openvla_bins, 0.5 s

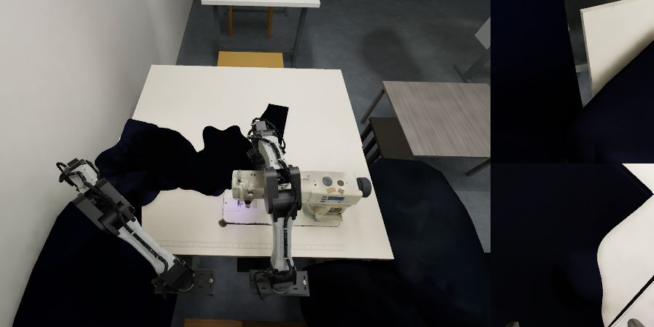R 53 16 1038, -8 42 90, 41 84 -36, 67. L -551 155 993, -1 53 85, 19 -83 52, 9. Camera 953, 2 -52 -85

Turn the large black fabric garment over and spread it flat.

147 123 128 121 132 129 183 141 117 136 128 127 126 0
